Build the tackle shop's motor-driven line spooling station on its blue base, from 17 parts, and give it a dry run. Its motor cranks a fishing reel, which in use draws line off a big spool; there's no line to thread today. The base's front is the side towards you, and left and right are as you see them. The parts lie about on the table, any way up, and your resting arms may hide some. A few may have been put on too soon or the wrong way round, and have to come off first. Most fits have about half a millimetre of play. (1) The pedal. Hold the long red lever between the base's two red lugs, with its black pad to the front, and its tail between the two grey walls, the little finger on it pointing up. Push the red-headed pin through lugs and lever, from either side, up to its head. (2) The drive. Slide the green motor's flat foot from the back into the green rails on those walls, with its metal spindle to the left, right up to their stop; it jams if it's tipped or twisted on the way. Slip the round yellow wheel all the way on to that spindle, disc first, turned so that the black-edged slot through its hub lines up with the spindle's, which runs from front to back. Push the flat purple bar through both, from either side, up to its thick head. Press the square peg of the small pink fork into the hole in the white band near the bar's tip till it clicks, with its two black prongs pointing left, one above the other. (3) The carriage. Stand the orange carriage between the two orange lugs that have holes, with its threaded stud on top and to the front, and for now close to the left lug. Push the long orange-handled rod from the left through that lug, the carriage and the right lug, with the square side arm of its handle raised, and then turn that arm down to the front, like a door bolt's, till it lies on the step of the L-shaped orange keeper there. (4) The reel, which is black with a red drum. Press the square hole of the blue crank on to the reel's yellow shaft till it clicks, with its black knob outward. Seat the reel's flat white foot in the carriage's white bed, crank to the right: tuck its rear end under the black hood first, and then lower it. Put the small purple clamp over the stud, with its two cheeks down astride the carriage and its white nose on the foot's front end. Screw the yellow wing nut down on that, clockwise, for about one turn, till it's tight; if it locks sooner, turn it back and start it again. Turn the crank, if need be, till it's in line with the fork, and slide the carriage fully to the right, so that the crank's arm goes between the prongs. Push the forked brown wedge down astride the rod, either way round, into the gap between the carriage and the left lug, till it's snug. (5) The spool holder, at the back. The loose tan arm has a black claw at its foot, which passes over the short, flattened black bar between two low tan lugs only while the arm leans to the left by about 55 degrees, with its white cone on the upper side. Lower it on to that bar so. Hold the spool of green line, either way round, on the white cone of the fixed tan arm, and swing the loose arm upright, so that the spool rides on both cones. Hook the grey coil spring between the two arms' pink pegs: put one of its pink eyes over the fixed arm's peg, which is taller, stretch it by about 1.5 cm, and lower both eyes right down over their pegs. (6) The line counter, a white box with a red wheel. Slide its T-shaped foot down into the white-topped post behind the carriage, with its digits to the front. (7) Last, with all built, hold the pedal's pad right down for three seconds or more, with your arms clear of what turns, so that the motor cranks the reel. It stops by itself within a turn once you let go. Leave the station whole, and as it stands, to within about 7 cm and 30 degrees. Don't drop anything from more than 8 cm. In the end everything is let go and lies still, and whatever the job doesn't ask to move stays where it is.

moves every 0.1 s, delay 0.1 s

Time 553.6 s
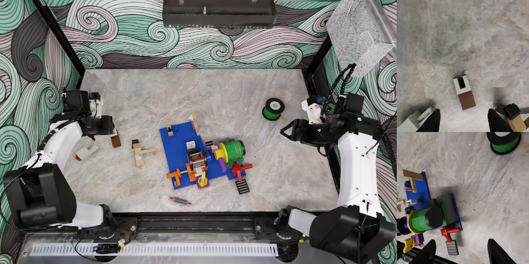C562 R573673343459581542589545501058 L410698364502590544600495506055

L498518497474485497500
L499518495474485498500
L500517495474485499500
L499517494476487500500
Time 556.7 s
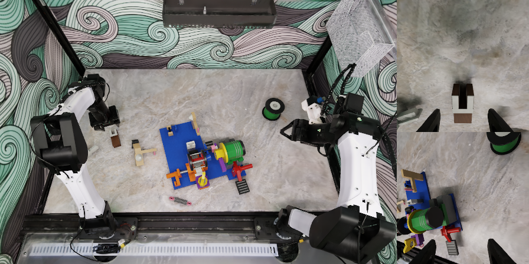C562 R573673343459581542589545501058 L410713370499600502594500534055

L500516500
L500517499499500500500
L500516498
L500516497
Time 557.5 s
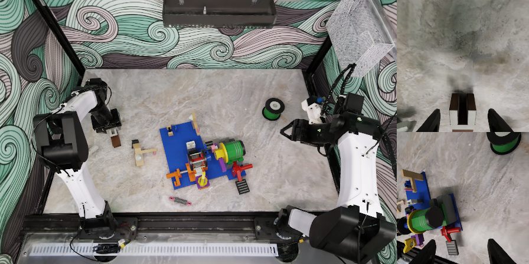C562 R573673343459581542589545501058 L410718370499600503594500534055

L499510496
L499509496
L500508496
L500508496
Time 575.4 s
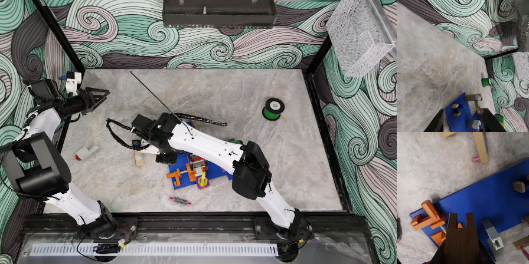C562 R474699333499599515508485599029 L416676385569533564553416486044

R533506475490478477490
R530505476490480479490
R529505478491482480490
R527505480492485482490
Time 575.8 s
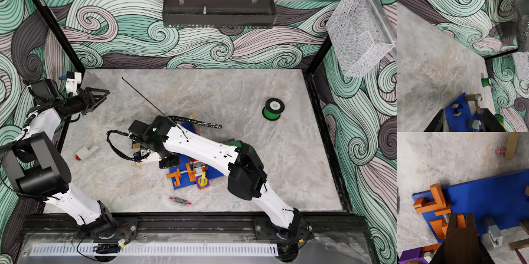C562 R477700330509599512485489598029 L416676385569533564553416486044

R524505482492488484490
R522507484493492486490
R522508486493494487490
R522510488494497489490
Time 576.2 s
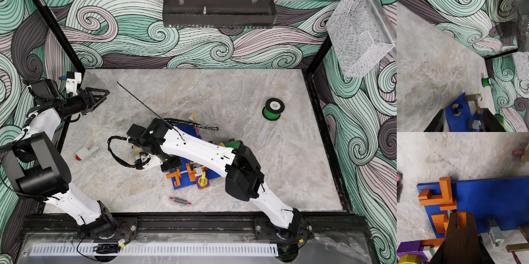C562 R479701328514598512473492596029 L416676385569533564553416486044

R523512489495499489490
R523514490495500490490
R523513490495500490490
R523510489495500491490
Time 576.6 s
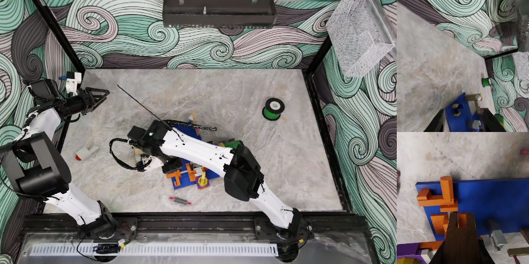C562 R480704328516598512471494595029 L416676385569533564553416486044

R524508489495501491490
R524505488495501491490
R522500489495501492490
R520497489495501492490
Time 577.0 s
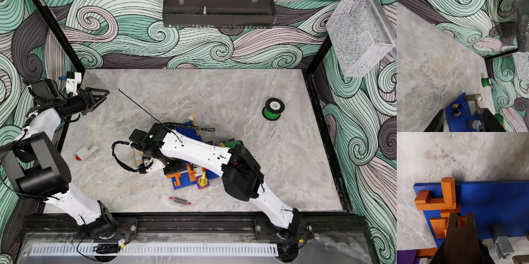C562 R480707327518598511470495595029 L416676385569533564553416486044

R520497489495501492490
R521497489495501492490
R521497489495501492490
R519497489496501493490
R517497491496501494490
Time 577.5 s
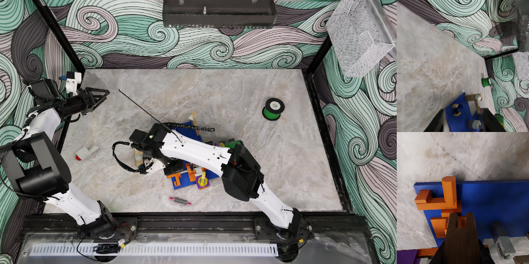C562 R481707327519598510470496595029 L416676385569533564553416486044

R512495493497501496490
R507493496
R503494498
R501495499
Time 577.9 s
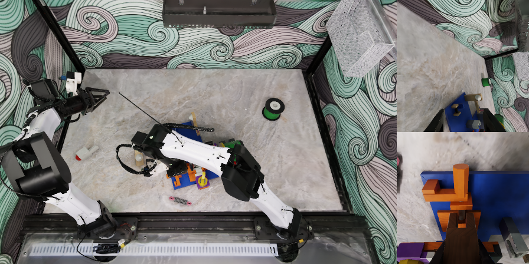C562 R485707325524597508470500596029 L416676385569533564553416486044

R500498500
hold
R499502500
R499502500
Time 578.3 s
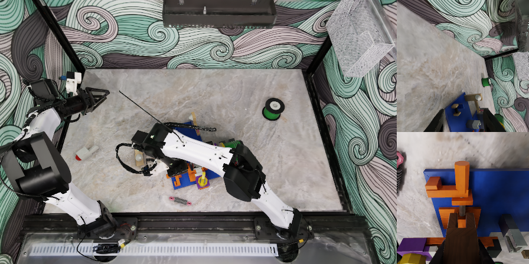C562 R485706325523597508471500596029 L416676385569533564553416486044

R499502501
R500502501
R499502501
R499502501
R499502501
R499502501
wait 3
R499503501
R499504501
R499506501
R499507501
R500509501
R502510500499500498490
R503509500
R502508500
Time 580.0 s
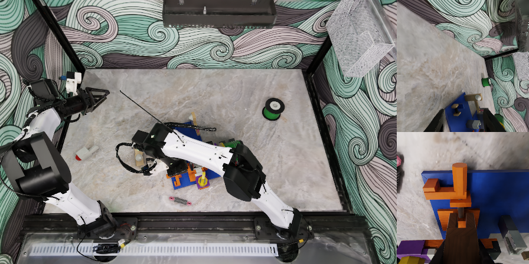C562 R485706325523597508471499596029 L416676385569533564553416486044

R502508499
R502508499
R502508499
R502508499
R502508499
R502507499
R501504499
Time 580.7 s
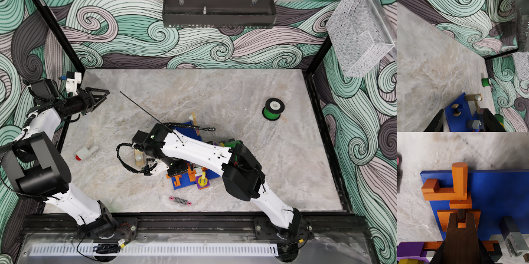C562 R485708325524597507471500596029 L416676385569533564553416486044

hold
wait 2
R501499499501500498490
R503499497501499495490
R503498498501499494490
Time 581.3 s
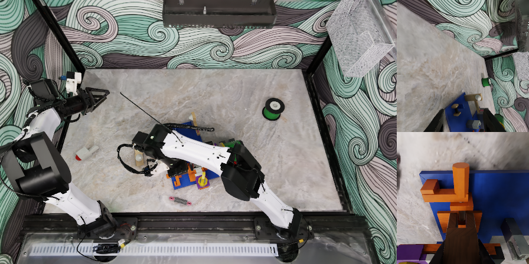C562 R486709325525597507471501596029 L416676385569533564553416486044

R502496498502499494490
R501493499503499495490
R499492499503499495490
R500492499503499496490
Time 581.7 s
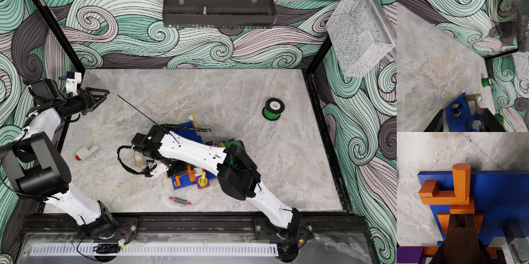C562 R486710325529595506472502596029 L416676385569533564553416486044

R500494499502499497490
R503494499502499498490
R502494499
R501494499
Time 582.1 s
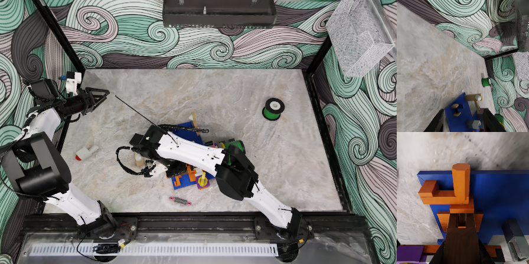C562 R485709325530595507472502596029 L416676385569533564553416486044

R501494499
R501495499
R500495499
R500495500
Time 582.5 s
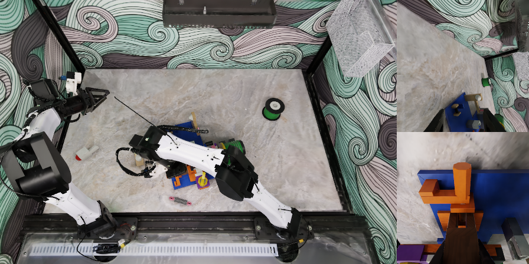C562 R485709325531595508471501596029 L416676385569533564553416486044

R500495501
R500496501
R499497501
R499499501
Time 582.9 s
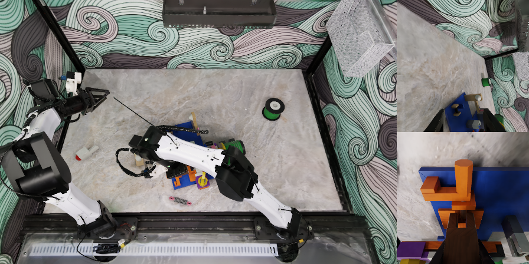C562 R486708325532594509471501596029 L416676385569533564553416486044

R498499501
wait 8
R501498500500500498490
R503497499500500496490
R503498500501500495490
R504504499500500493490
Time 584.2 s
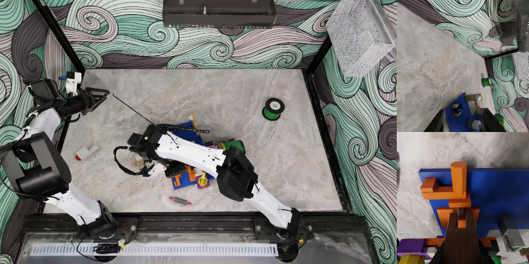C562 R484705326529595510471499596029 L416676385569533564553416486044

R505509498499500492490
R505511497499500493490
R506511497498500493490
R505511498498500493490
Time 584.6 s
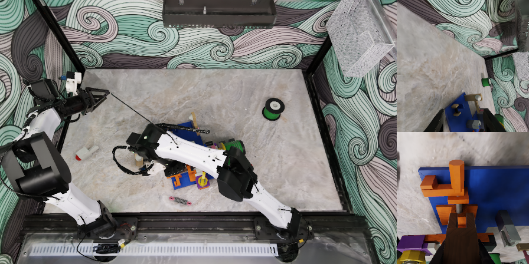C562 R484705326530595511471498596029 L416676385569533564553416486044

R505511498498500493490
R505511498498500493490
R505509498499500494490
R504504498499500495490
R504500498499500497490
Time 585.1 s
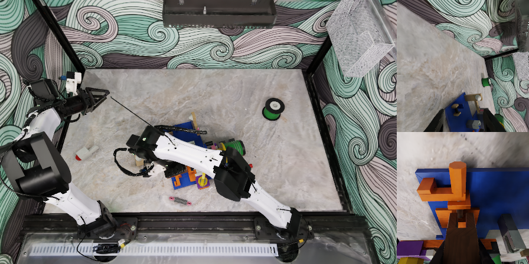C562 R485708326533594511471499596029 L416676385569533564553416486044

R504498498499500497490
R504498499
R504498499499500497490
R504498499499500497490
R504498498498500497490
R504498498498501497490
R504498498498501497490
R504498498498501497490
R504499498498501497490
R504499498498501497490
R504499498498501497490
R504499498498501497490
R504498498498500497490
R504498498498500497490
R504499498498500497490
R503498498
R503498498
R503498498
R502499498499500499490
R502499499
R503497498
R504494498
R502492498
R501490499
R501490499
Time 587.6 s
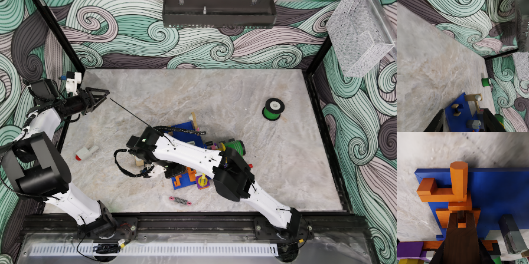C562 R485708326534593511470500596030 L416676385569533564553416486044

R501490499
R501490499
R501490499
R501490499
R501490499
R501491499
R501492499
R502495499
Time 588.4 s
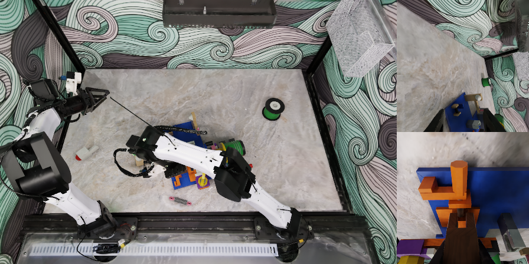C562 R485707326532594511470499595030 L416676385569533564553416486044

R502497499
R502498499
R502498499
R502498499
R502499499
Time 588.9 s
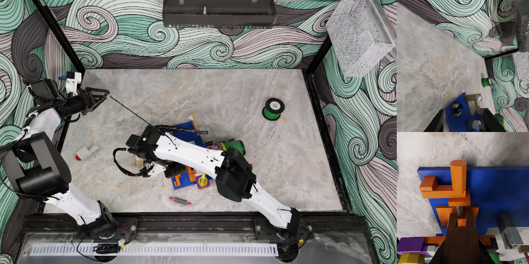C562 R484706326532594512470498595030 L416676385569533564553416486044

R503499499499500497490
R503499498499500497490
R503499499499500497490
R503499499499500497490
R504499499499500497490
R504500498499500497490
R504500498499500497490
R504500499499500497490
R504500499499500497490
R504500499499500497490
R504500498499500497490
R506501498498500498490
R509502498497501498490
R508503498497501499490
R507504498
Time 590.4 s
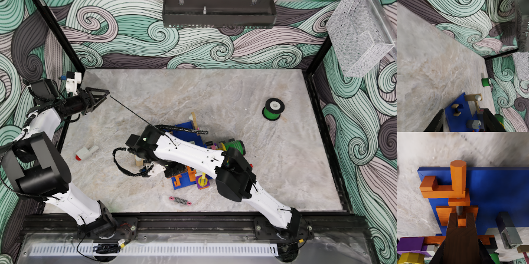C562 R485707325533594511469500595030 L416676385569533564553416486044

R504503499
R502502501
R501501501
R500501502
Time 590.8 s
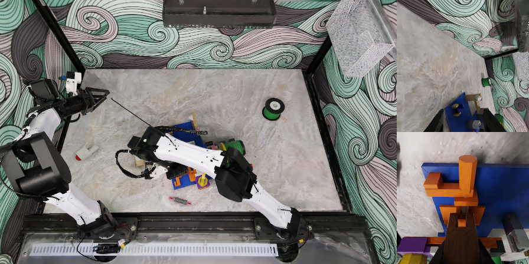C562 R487707324535593510469502595030 L416676385569533564553416486044

R498500503
R497500504500501503490
R497501504500501503490
R497501504501501503490
R497500503501501503490
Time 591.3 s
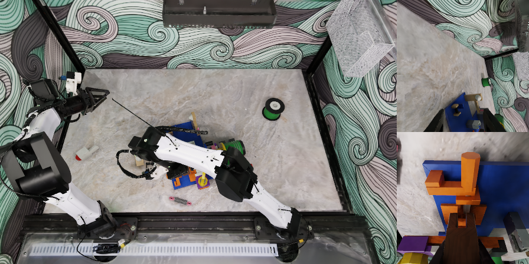C562 R487707324535593509469502595030 L416676385569533564553416486044

R496501502
R495501502
R495502503
R495503503
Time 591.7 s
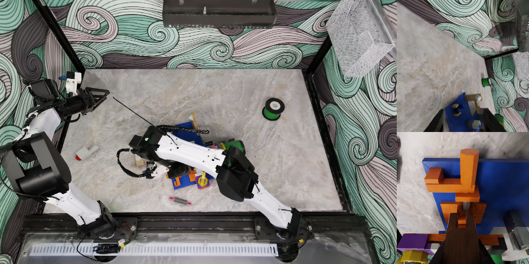C562 R488707324535593509470502595030 L416676385569533564553416486044

R494503503
R494503503
R494502503
R494502503
R494502503501500503490
R494502503501500503490
R494502503501500503490
R494502503501500503490
R494502502501500503490
R494502502
R496501501
R497501501
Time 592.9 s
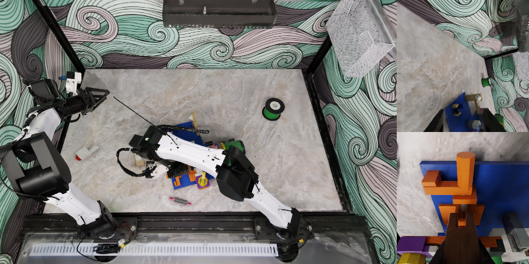C562 R487707325533594509470501595030 L416676385569533564553416486044

hold
hold
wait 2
R497501500500500503490
R494502500499500506490
